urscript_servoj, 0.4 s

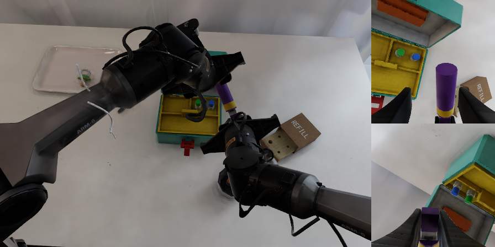R joints 49 91 -50 -71 47 -101, 319 -93 163, 79 -7 -61, -24 88 -40, 17. L joints -47 106 -100 6 55 -65, 372 -27 237, 44 -29 -85, 21 -89 41, 47. Camera 6 10 693, 50 2 -87, 5 -100 1
servoj([0.8589, 1.5898, -0.8765, -1.2321, 0.8240, -1.7604]) # right
rq_move(211) # right
servoj([-0.8233, 1.8423, -1.7366, 0.1118, 0.9524, -1.1430]) # left
rq_move(135) # left

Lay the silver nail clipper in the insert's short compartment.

servoj([0.8821, 1.6602, -0.9598, -1.1975, 0.8725, -1.5608]) # right
rq_move(255) # right
servoj([-0.6539, 1.7908, -1.5721, -0.0428, 0.9244, -0.7202]) # left
rq_move(132) # left
